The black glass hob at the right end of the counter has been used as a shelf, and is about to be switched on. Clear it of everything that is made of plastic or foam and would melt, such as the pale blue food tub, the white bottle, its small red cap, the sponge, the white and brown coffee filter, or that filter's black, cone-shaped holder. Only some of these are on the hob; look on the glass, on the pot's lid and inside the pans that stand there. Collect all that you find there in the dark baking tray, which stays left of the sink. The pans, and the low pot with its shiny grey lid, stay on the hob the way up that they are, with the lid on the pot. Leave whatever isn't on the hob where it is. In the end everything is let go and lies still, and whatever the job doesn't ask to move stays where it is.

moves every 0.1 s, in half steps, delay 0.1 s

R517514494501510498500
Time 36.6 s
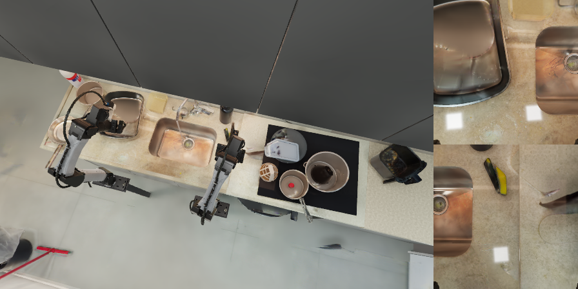C573 R519794335508589546597503476093 L372792371512588546597499477093

R534528490501522498500
R554540485504532495500
R567538484507542492500
R573536484511544489500
R576534487513546488500
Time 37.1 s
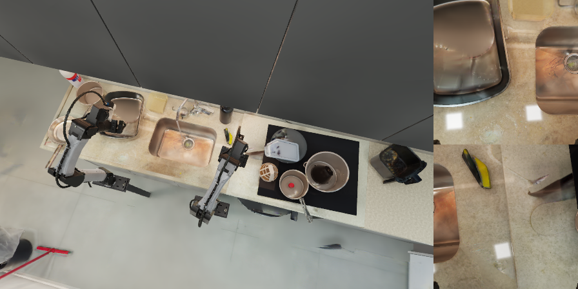C573 R526804331516590541592502460093 L372792371512588546597499477093

R580534489514546486500
R582534490514546486500
R584532490514546486500
R584530489515546484500
R584530489515546484500
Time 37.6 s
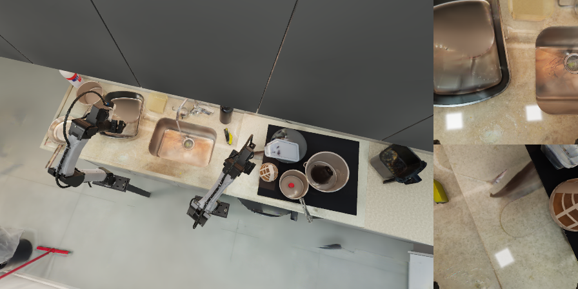C573 R540816327530589535577499437093 L372792371512588546597499477093

R584530489516546483500
R584528489516544483500
R582528490516544483500
R572520492513536484500
R564516497512530486500
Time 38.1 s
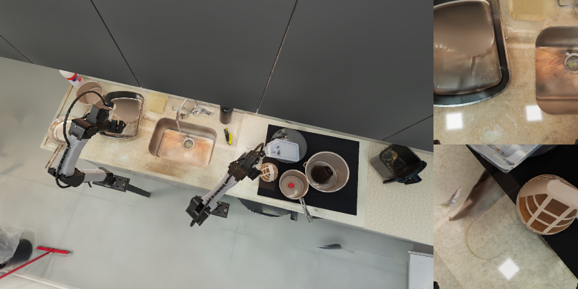C573 R552826323544585530559498419093 L372792371512588546597499477093

R555512498509526488500
R548510498509524488500
R545512496508522490500
R542514493507522492500
R542514491507522492500
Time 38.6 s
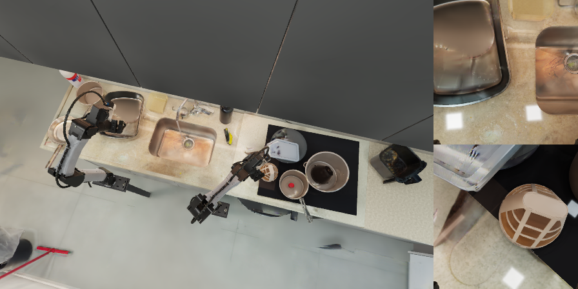C573 R559830322550582526548498413093 L372792371512588546597499477093

R542514493506520491500
R532508496506516491500
R532506496506514491500
R530506495505514493500
R531506493505514493500
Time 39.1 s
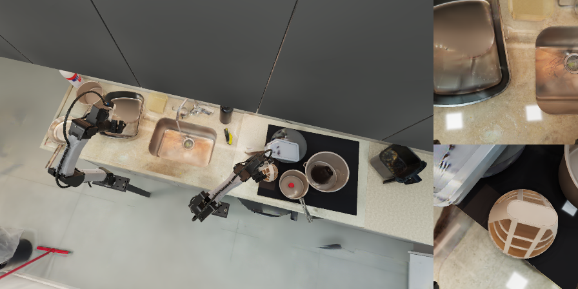C573 R564833320554581524542499409093 L372792371512588546597499477093

R523506496502512494500
R521504496502512494500
R523504496504512495500
R524508494504512495500
R525510493504512495500
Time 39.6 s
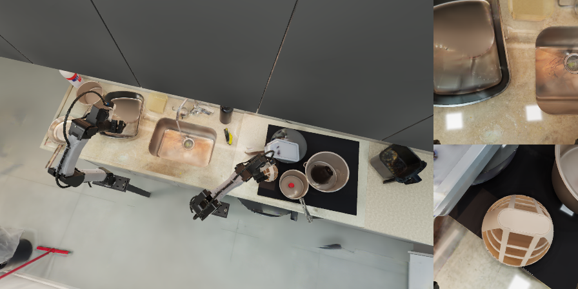C573 R566834320556580522537499407093 L372792371512588546597499477093

R519506495502510494500
R516500498502508494500
R512496498502506494500
R510498497501506496500
R510498497501506496500
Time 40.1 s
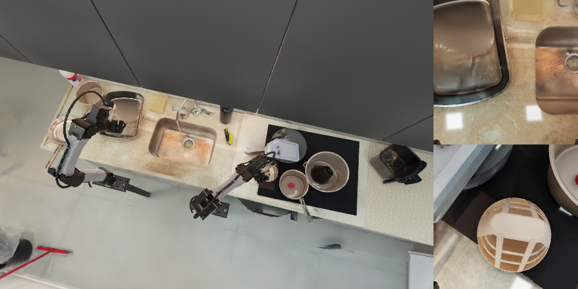C573 R568835320558579521535500406093 L372792371512588546597499477093

R507498499
R505500498
hold
hold
hold
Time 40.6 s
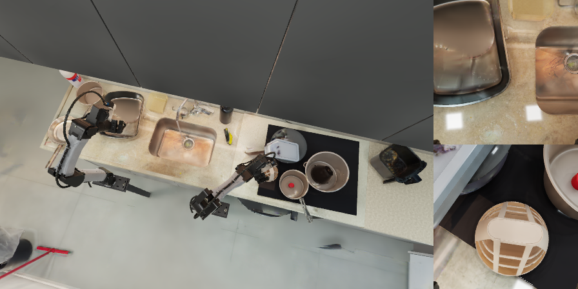C573 R569835319559578520533500406093 L372792371512588546597499477093

hold
R515506500499496502500
R529512499
R538520502500492500500
R538518513503488499500
R535516525504488495500
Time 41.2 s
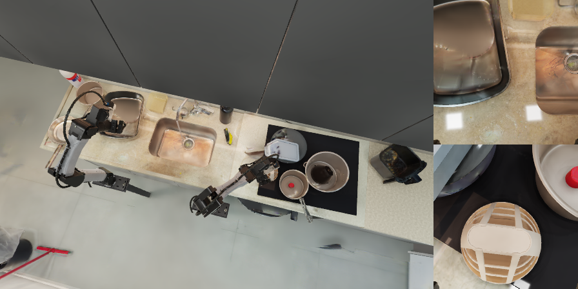C573 R573840317558580518531499405093 L372792371512588546597499477093

R534520529504488495500
R530520527503490497500
R529520525503490497500
R526514521503490497500
R523510522504490495500
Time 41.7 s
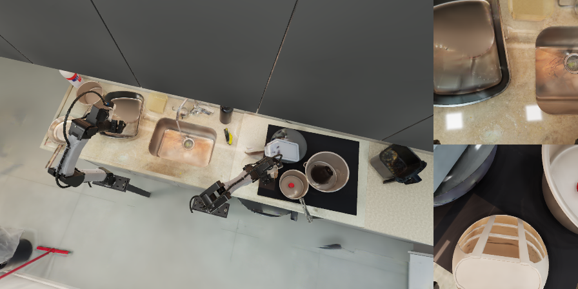C573 R579847319558580518532499405093 L372792371512588546597499477093

R516502519504492495491
R510496517503492497491
R505492515503492497460
R502494512503492499460
R502494512503492499460
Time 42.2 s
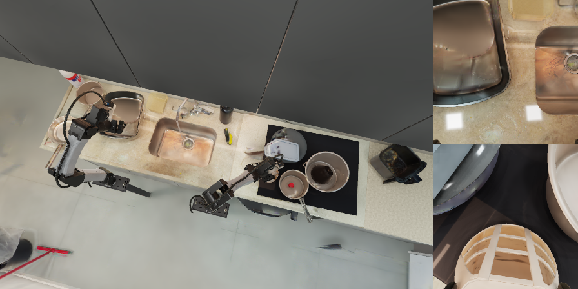C573 R581847320559578520533499406068 L372792371512588546597499477093

R500496511502492501460
R501496509502494501460
R501496507500496500460
R502496505
R502496505
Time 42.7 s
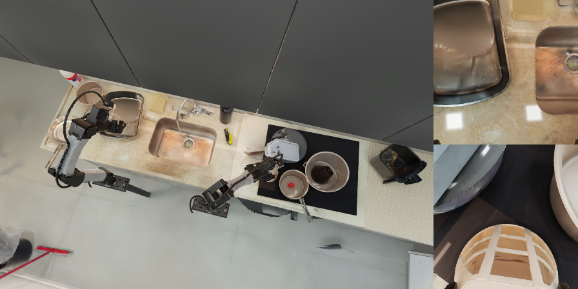C573 R580848321558579521535499406068 L372792371512588546597499477093

R501484503
R498474499
R491456496
R484442491
R481432488
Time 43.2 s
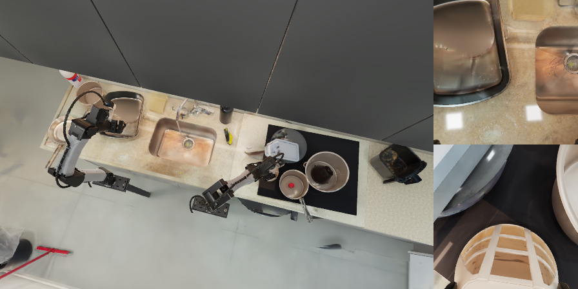C573 R581845322557579522536500407068 L372792371512588546597499477093

R481428488
R483450489
R485474490
R486490492
R488490493
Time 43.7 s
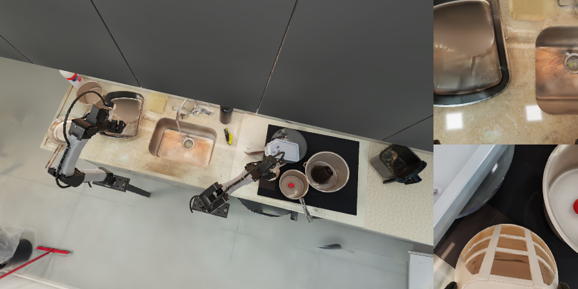C573 R579837321558579522536500407068 L372792371512588546597499477093

R491486494
R493486495
R494484498
R496486499
R501490498
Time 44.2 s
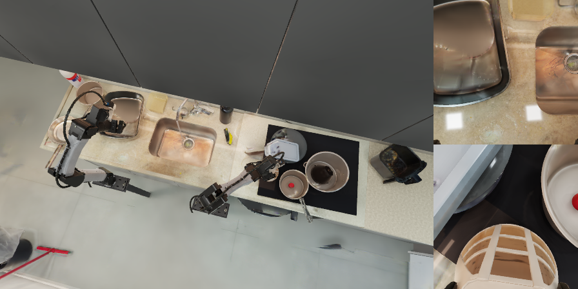C573 R578836320557579522536500407068 L372792371512588546597499477093

R503496497
hold
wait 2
R478502502500506504490
R455504504501512509490
R429506506501518513490
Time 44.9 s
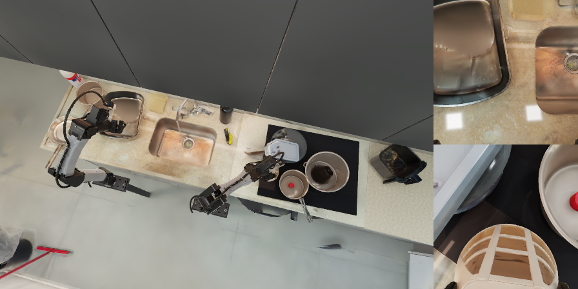C573 R577835320557579521534500406068 L372792371512588546597499477093

R412510504502522516490
R405520496499524519490
R401530488496526522490
R399538483492526520490
R397538482491524518490
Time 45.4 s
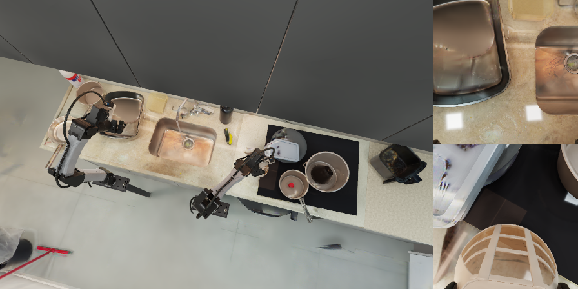C573 R560833325554582519527505404068 L372792371512588546597499477093

R399538479488522514490
R401534478487522510490
R404532476486518507490
R406532475488516504490
R410530472487514499490
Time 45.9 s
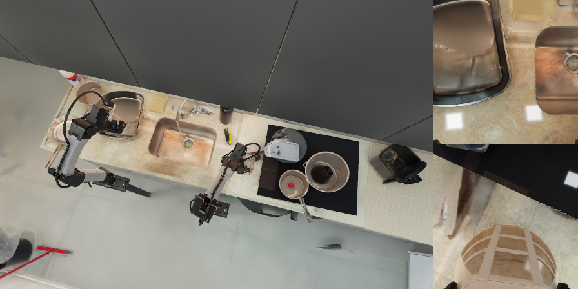C573 R540835328550585515523503403068 L372792371512588546597499477093

R412528473486512497490
R416526473488508493490
R419526472489506489490
R428524471490504487490
R434522471493502484490
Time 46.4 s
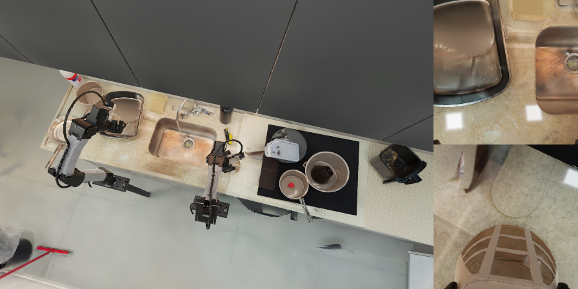C573 R521837330552584517528502404068 L372792371512588546597499477093

R454518471493504484490
R467520470493504484490
R479520472493504486490
R483522474493502486490
R484530474493500486490
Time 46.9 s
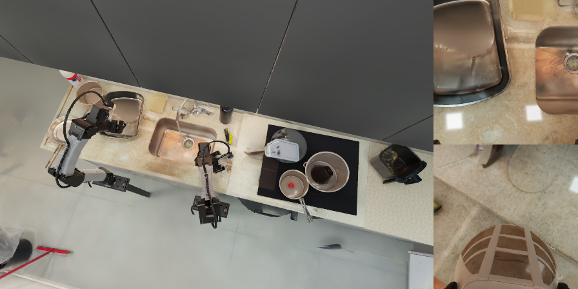C573 R510837330555581522532504405068 L372792371512588546597499477093

R486536475491500486490
R490542477491500486490
R496544479491502486490
R504536480492504488490
R507534483494504489490
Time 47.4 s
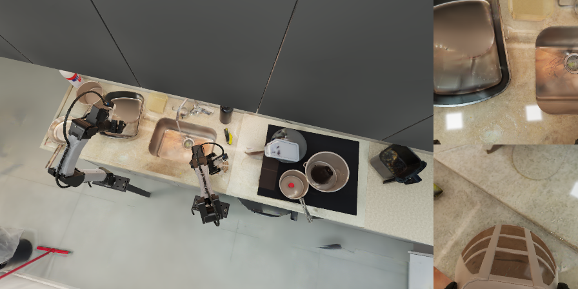C573 R506842329557579523534502406068 L372792371512588546597499477093

R509532484494502489490
R509536482491502490490
R509534482491502490490
R511532483491502490490
R512532481491502490490
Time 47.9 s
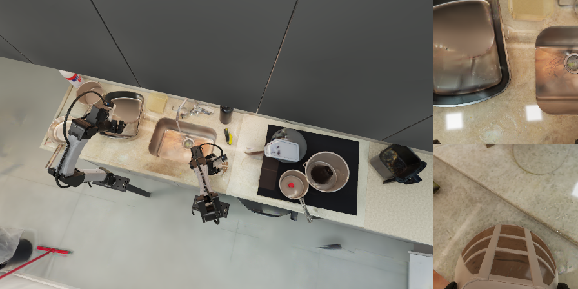C573 R505845329557579524534504406068 L372792371512588546597499477093

R512534481491502490490
R512530481489502489490
R512526481489500489490
R512520481491500490490
R513518479491500490514
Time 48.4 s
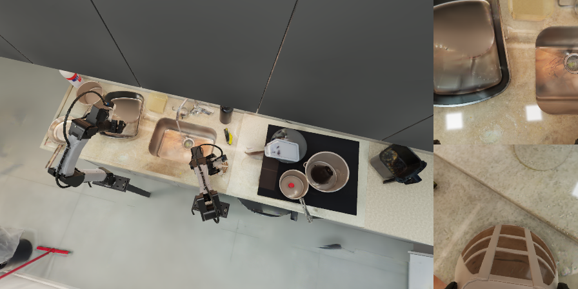C573 R505848330557578524534504406068 L372792371512588546597499477093

R512516477489500489512
R512516477489500489523
R511514478490500492512
R509510484491502494507
R506504490494502498500
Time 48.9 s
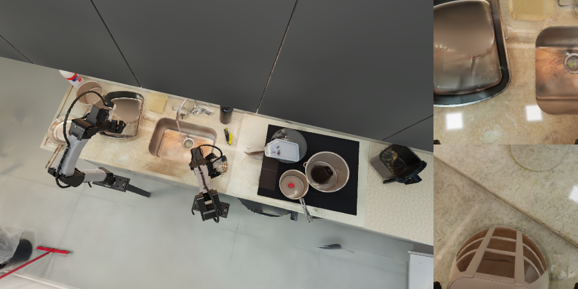C573 R506849328560577522534501406090 L372792371512588546597499477093

R502502494
hold
hold
hold
hold
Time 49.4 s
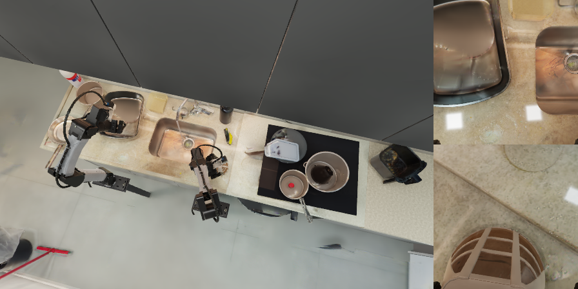C573 R507850327561577521534499406091 L372792371512588546597499477093

hold
hold
R490488498 L520508493503508499500
R478474496 L540514486503518499500
R465450490 L561520477505528498500
R456432487501502503500 L572518477509532495500
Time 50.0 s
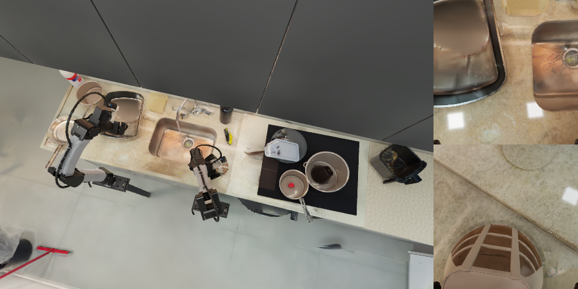C573 R504847327561577521535498406091 L377795369514589544595499470093

R484424481500514506500 L578516477511534494500
R516424472494524509500 L582514479512534492500
R549436468492532514500 L583514482513534490500
R565444468491534518500 L583514482513532490500
R569452472492532520500 L584512480511532489500
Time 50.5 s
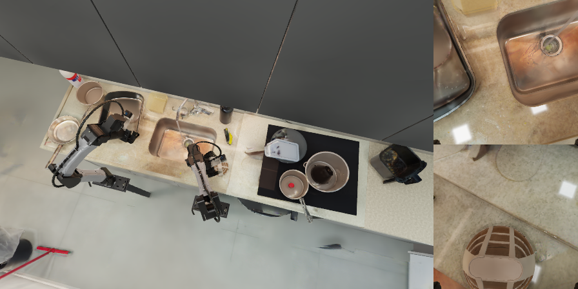C573 R508833325560579512519500402091 L392802362525588541586499449093

R565456477493526523500 L585510480512532487500
R565462483497522525500 L587512481512530487500
R564466487499518523500 L587518481509528488500
R564472491502514522500 L592518481509528488500
R564476496504512521500 L592522481508528490500
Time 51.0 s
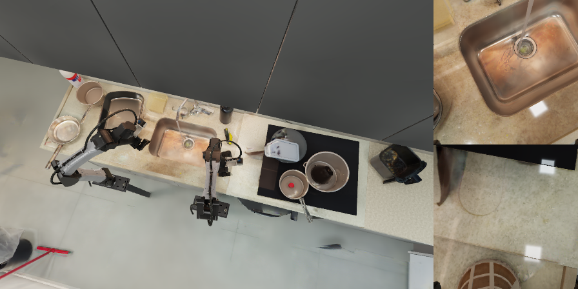C573 R525826321553585497494500400091 L407806356537585538574498433093

R569484500507510520500 L592522481508526490500
R571490507510508519500 L593522479508526490500
R573494512515502517500 L593520479509524488500
R577494518518500514500 L593520479507524488500
R580494521520496510500 L593520479507522488500
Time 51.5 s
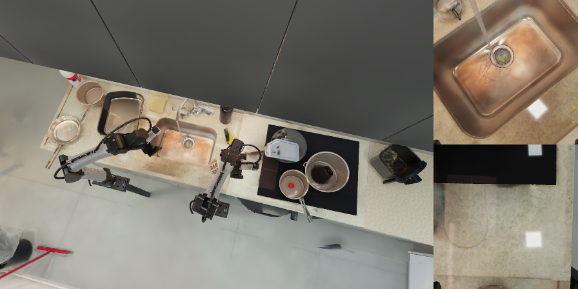C573 R541825316543590490478500402091 L423812350545583533561498421093

R585492525521492506500 L594520480507522488500
R586492528523488503500 L593522477507522488500
R590490528524486499500 L594522475507520488500
R592488528526484495500 L592522474507520488500
R596486530525482493500 L594520475505520487500
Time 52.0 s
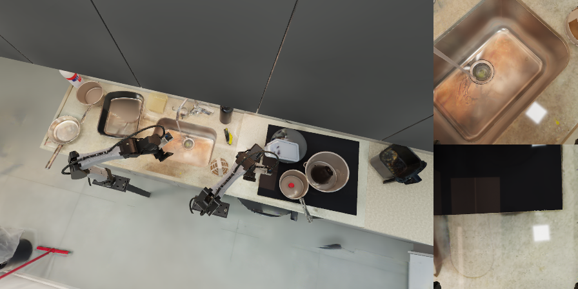C573 R557826313539592495474505403091 L439818345552580529550499414093

R599484531524478488500 L593518477505518487500
R601482532523476486500 L596512476506518485500
R604482531522474483500 L600504476507518483500
R606478532523472481500 L605496475507518481500
R608476531522470477500 L605496475507516481500
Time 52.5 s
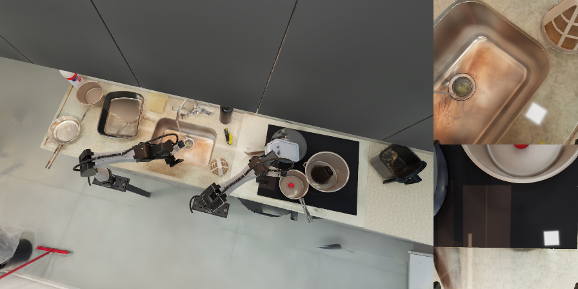C573 R574827312541591503479512403091 L454827339556579524541499409093

R610474531521468474500 L603498475506516481500
R611472529518468471500 L601502474505516483500
R615470531516466470500 L601502474505516483500
R615468529515464467500 L601500474505514483500
R618468528514464465500 L597502472505514483500
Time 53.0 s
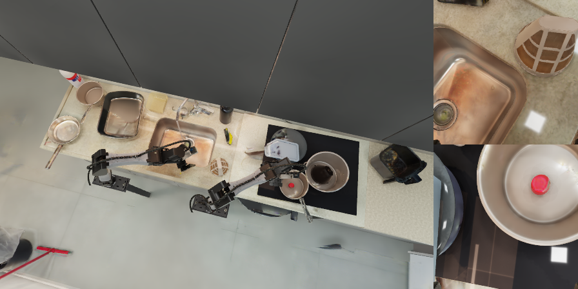C573 R591829311547587512492518402091 L470832334561576520532499405093

R616468527513464462500 L582498477504512484500
R616466527511462461500 L569494483504510484500
R619466526510460459500 L559490487503508486500
R620466524509460456500 L556490488503508486500
R620468524507460455500 L555492486503508488500
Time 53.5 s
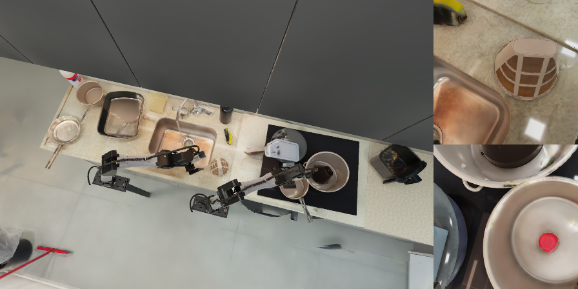C573 R609831310555581521508520402091 L481835330565574518527499404093

R620468524505460455500 L554496485503508488500
R617466525504460452500 L552496484502508490500
R613466524502460451500 L551496486502508490500
R597464522503464454500 L553496487502508490500
R584460523504468458500 L551498486504508491500
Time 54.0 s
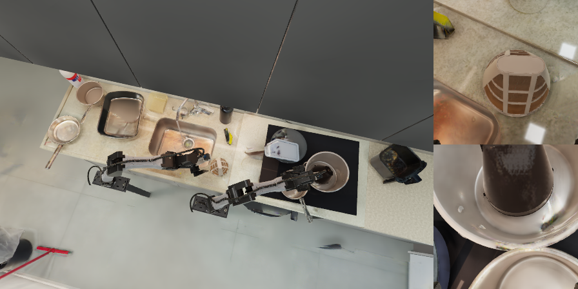C573 R627835309562573529526516405091 L487837328567572516524500403093

R571458522502470462500 L550498483504508491500
R566458524504472463500 L548500483502506490500
R562460523503474465500 L539494488502506490500
R559466519503476467500 L530490495502504490500
R560468518502478468500 L522488498501502492500
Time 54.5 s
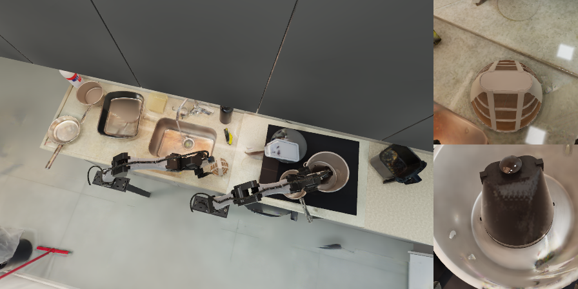C573 R635836309566567534537511408091 L492839326568572515522500402093

R560468518502478468500 L522486498501502492500
R547464517503480471500 L520486499501502492500
R543464517503480471500 L520488499501502492500
R541462516505480472500 L516492498500502494500
R545464518505482472500 L512496498
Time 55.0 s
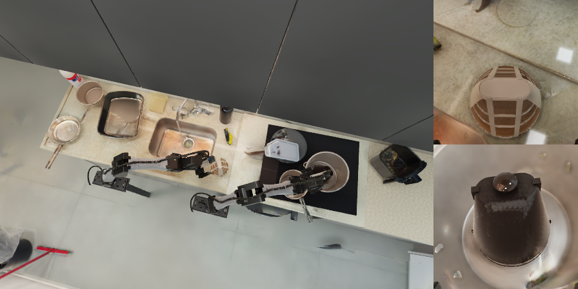C573 R641837309568563537542507410091 L494838326570570515521500402093

R538464518504484474500 L505496498
R536466517503484475500
R536464517503484475500
R539464516504482474500
R537466515503484475500
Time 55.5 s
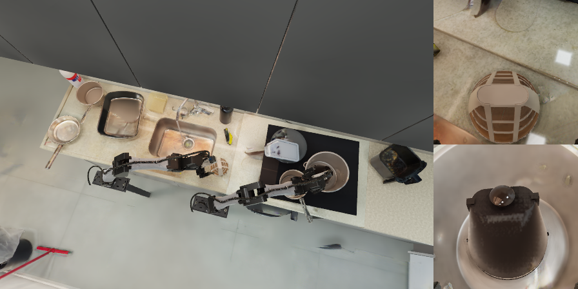C573 R644838309570560538545504411091 L495838326571569515521500402093

R531468515504484478500
R526464517504486478500
R521462517506486481500
R519462516506488481500
R519462516506488481500
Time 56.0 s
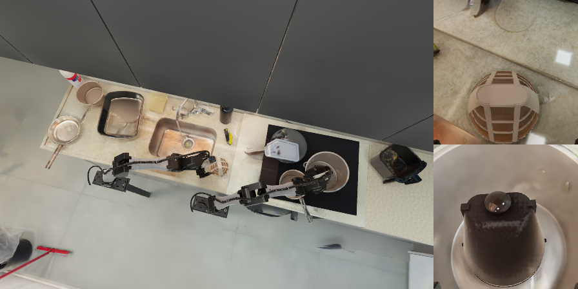C573 R646838309570560539547503412091 L495838326571569515521500402093

R520464515506488481500
R518466514505490483500
R513474510503494486500
R509486506503496493500
R503496503
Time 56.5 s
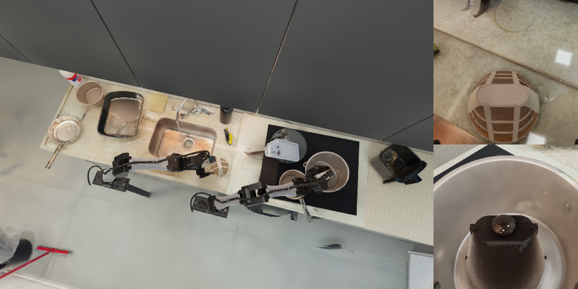C573 R648833311573553544551501414091 L495838326571569515521500402093

hold
R499504497
R499504497
R499504497
R499504497
R498504499
R498504499
R498504499
hold
R499504497
R510510506 L509512504
R522516515 L520524508
R535524525 L535540514502502501495
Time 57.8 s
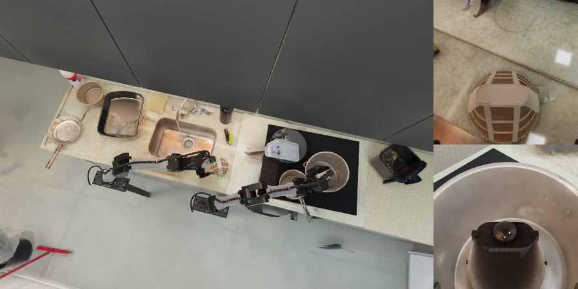C573 R650834312573552545552501414091 L495838326571569515521500402093

R540530529 L548554519500504500495
R536528529 L547560517500504500495
R528526533 L543554517
R520520530 L537538519
R519516527 L537524519
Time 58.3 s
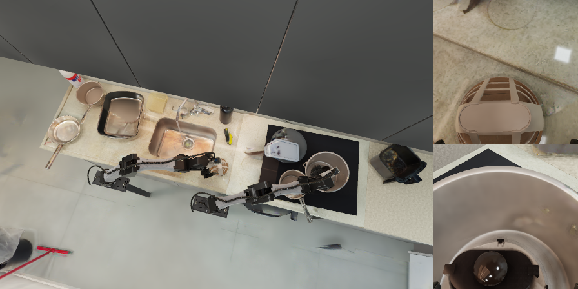C573 R659839315573552544552500414091 L502847326571570513518500402087

R517514522 L534522518
R513516520 L529526518
R505514515500502504491 L519526516502498501492
R499512513500500504491 L509524514501498503492
R496508511500500504460 L505520515501498503460
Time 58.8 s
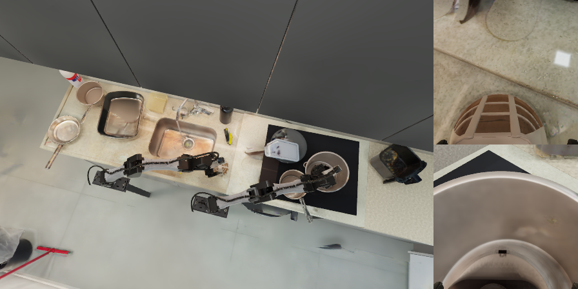C573 R662841318573552545552500415082 L507849327572568513518500402080

R496506509500502504460 L503516514501498503460
R497506507499502504460 L503516514501498503460
R497506507499502502460 L503520514501498503460
R496506509501500503460 L502518512501498503460
R496506509 L498518510499498504460
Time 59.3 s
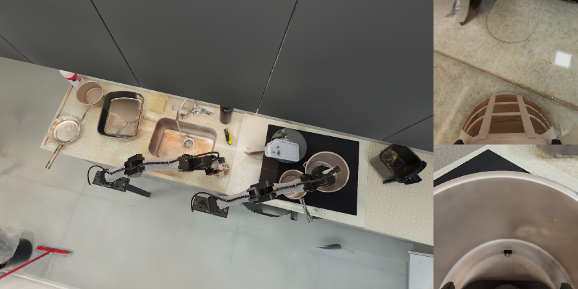C573 R662841318573552544551500414072 L508848328573568513518500402062

R497506507 L497518507
R498506506 L496518505
R494496504 L495506502
R493486501 L494496500
R487464499 L494476500
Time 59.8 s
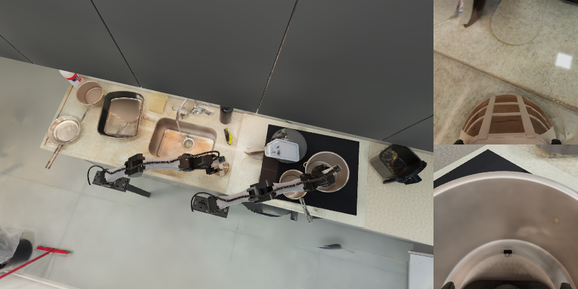C573 R662841318573552544551501414072 L508848329573567514519500402062

R484442498 L494456498
R477420497 L494442498
R474394494 L498432495
R473382493 L500446496
R478372491501500492490 L498462495
